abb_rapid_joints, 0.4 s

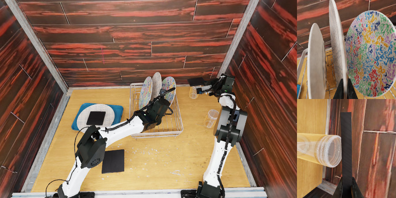R joints -21 133 106 -3 -38 -109, 621 -436 164, 86 32 -40, 37 13 92, 12. L joints -54 130 109 -9 -41 -8, 454 -119 196, 92 -13 -38, -22 -95 -22, 6. Camera -110 -69 898, 64 0 -77, -2 -100 -2
T_ROB_R: MoveAbsJ [-21.3,132.8,106.3,-3.2,-37.8,-108.5], vmax, fine, tool0;
T_ROB_R: g_MoveTo 11.9;
T_ROB_L: MoveAbsJ [-53.9,129.9,108.8,-9.1,-41.4,-7.6], vmax, fine, tool0;
T_ROB_L: g_MoveTo 5.8;

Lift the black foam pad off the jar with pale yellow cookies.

T_ROB_R: MoveAbsJ [-21.1,132.0,107.0,-5.0,-37.1,-108.2], vmax, fine, tool0;
T_ROB_R: g_MoveTo 0.0;
T_ROB_L: MoveAbsJ [-54.7,126.4,113.3,-2.0,-44.8,-1.6], vmax, fine, tool0;
T_ROB_L: g_MoveTo 0.0;
